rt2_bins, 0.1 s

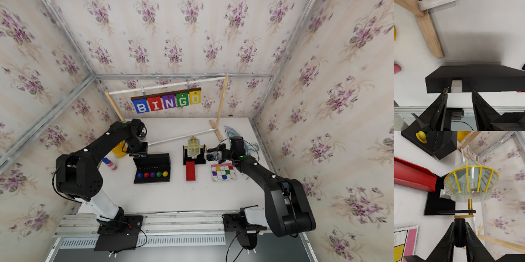R 338 -151 134, 49 71 -50, 69 4 73, 18. L 320 251 120, -3 -1 -100, 6 -100 1, 43. Camera -56 -60 791, 64 -2 -77, -2 -100 1

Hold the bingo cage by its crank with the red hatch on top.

0 128 128 128 128 128 128 220 126 127 135 128 126 128 134
